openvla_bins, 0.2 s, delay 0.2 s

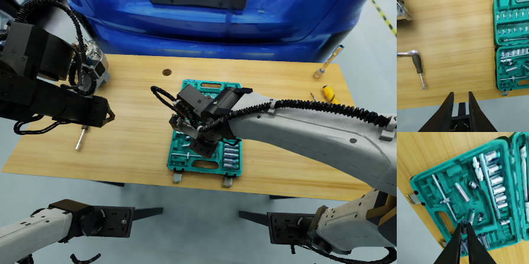R 13 42 507, -14 34 93, 45 -81 37, 11. L -249 -44 426, 9 8 99, 98 18 -10, 25. Camera 548, -1 -42 -91

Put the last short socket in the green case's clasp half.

125 130 139 131 125 129 0 128 128 128 128 128 128 72
